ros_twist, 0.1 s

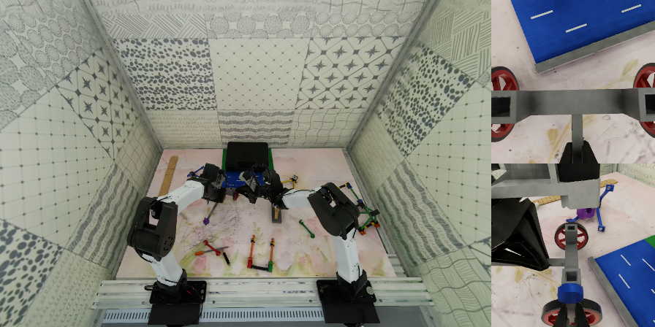R 391 88 95, 27 90 -34, 94 -32 -12, 6. L 374 179 65, 33 -21 -92, -32 -94 10, 8. Camera -99 53 877, 64 0 -77, -1 -100 -1

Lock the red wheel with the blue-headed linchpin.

right_twist: {linear: {x: 0.000, y: -0.008, z: -0.020}, angular: {x: 0.00, y: 0.00, z: 0.00}}
right_gripper: {position: 0.000}
left_twist: {linear: {x: 0.000, y: 0.000, z: 0.000}, angular: {x: 0.00, y: 0.00, z: 0.00}}
left_gripper: {position: 0.000}
